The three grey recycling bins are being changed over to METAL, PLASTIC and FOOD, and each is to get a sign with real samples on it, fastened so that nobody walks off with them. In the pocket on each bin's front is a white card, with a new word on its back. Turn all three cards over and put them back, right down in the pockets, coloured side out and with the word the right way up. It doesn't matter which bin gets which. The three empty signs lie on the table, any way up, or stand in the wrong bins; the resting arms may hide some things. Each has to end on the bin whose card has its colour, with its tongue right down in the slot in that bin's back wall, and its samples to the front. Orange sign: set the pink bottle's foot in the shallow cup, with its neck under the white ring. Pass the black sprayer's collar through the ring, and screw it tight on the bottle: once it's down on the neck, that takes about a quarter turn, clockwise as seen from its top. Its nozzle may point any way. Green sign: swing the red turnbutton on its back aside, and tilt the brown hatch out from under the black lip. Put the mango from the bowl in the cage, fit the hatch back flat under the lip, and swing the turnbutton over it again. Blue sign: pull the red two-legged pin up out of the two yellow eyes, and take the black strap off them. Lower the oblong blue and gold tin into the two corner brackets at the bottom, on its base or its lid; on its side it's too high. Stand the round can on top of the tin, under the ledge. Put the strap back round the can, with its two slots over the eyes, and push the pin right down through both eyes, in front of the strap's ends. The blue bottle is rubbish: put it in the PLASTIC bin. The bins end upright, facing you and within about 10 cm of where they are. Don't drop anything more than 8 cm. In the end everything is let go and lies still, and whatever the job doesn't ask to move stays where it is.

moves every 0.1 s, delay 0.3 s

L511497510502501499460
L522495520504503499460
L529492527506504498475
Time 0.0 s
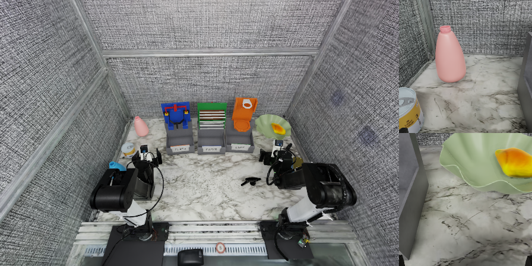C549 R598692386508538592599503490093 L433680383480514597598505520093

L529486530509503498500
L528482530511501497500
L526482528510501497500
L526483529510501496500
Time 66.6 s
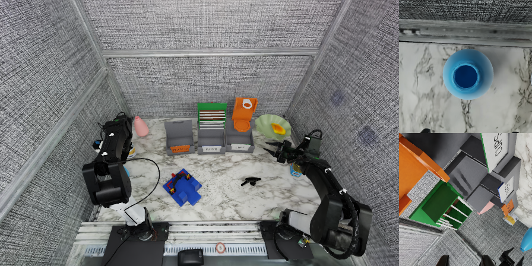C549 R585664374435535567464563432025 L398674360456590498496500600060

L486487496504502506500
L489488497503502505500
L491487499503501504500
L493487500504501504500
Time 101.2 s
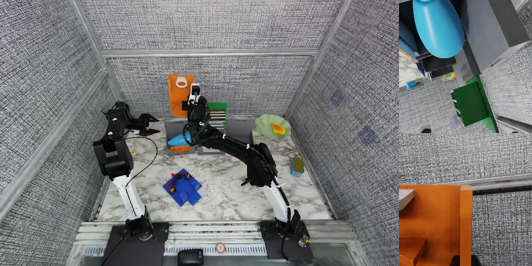C549 R490611416493470595598513512007 L446666410577551538480463591059

R474548523495498491494
R476550521495497490494
R482551517495498491494
R487548513496498493494
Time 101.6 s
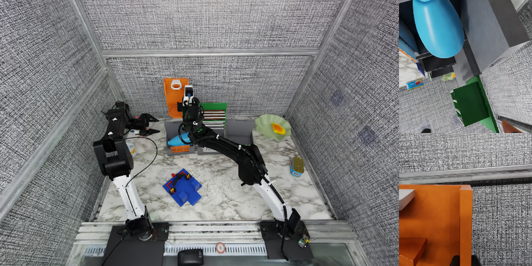C549 R483618421491472596599509512007 L446666410577551538480463591059

R491543510497498495494
R492541509497498496494
R492541508498498496494
R493536508498498496494
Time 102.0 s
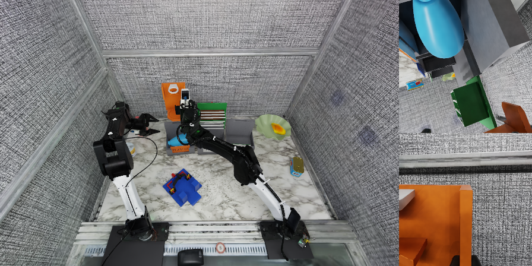C549 R481623423490474596599506512007 L446666410577551538480463591059

R493536507498498497494
R493538508498498496494
R493540508498499496494
R493540508498499496494
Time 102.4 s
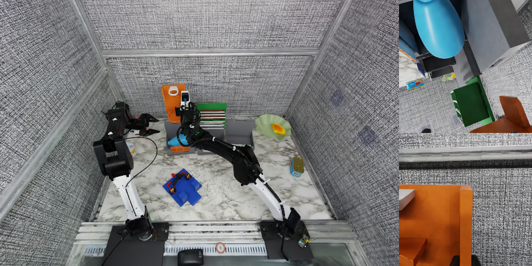C549 R481626423489475596599505512007 L446667410577551538480463591059

R494538508498499497494
R493538508497499496494
R493538508497499496494
R493537508497499496494
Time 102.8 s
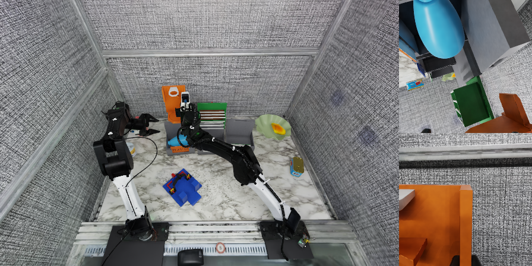C549 R481627423489474596599506512007 L446667410577551538480463591059

R493537508497499496494
R493538508496499495494
R493535508496499495494
R495524505497499496494
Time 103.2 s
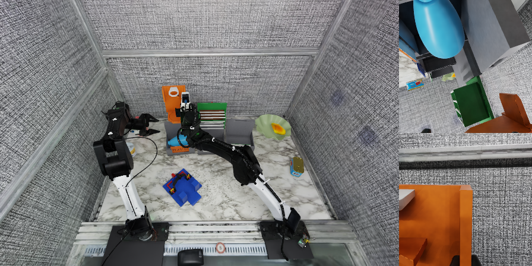C549 R481627423490473596599506512007 L446667410577551538480463591059

R498507502
R500495499
R501490498
R502490498
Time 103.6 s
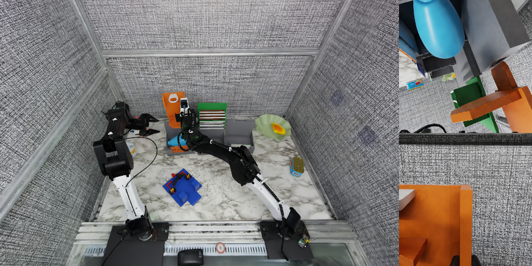C549 R479639425488478597599501513007 L446667410577551538480463591059

R502491498
R502491498
R502491498
R502492499
R502492498
R502492499
R502492499
R501492498
R501492499
R502492499
R502493499
R501493499
R501495499
hold
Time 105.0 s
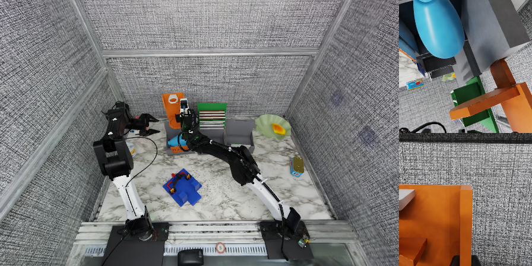C549 R479638425487478597599501513007 L446667410577551538480463591059

hold
hold
R500501500
R501503500
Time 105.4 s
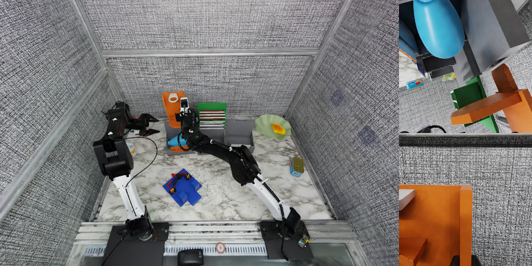C549 R479637425487477597599501513007 L446667410577551538480463591059

R502504500501500501494
R502505500
R502508500
R501511500
R501514501
R501514501
R500516501499500499494
R499518502498500497494
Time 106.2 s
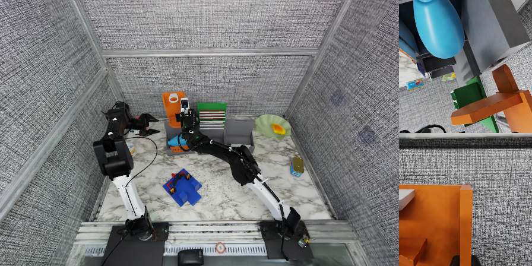C549 R480637425488476596599503513007 L446667410577551538480463591059

R498519503497501496494
R498521503497501496494
R498523503497501496494
R498526504497501496494
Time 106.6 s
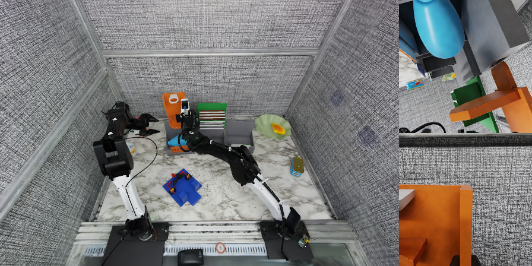C549 R480638425488476596599503513007 L446667410577551538480463591059

R498527503497501496494
R498530504497501496494
R497533503497501496494
R498532503497501496494
R498534504497501496494
R498536504497501496494
R497535504497501496494
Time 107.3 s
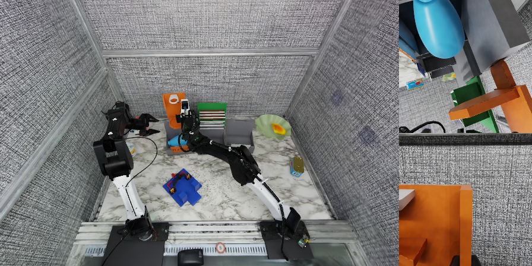C549 R480639425487476596599502513007 L446667410577551538480463591059

R497537504497501496494
R497540504497501496494
R497542504497501496494
R497542504496501495494
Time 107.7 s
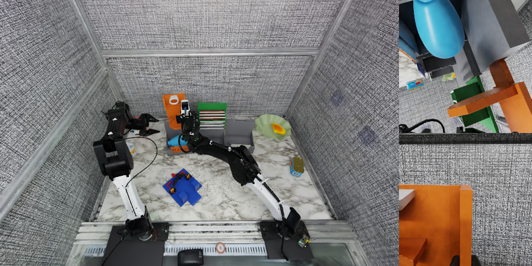C549 R480639424488476596599503514007 L446667410577551538480463591059

R496541505496501495494
R496539505496501495494
R496538505496501495494
R496538505496501495494
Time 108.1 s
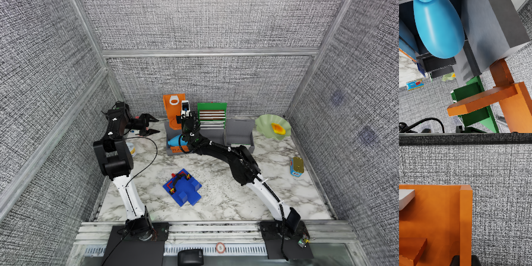C549 R480640424488475596599503514007 L446666410577551538480463591059

R497537505496501495494
R497532504496501495494
R498522503497501496494
R499508501499501497494
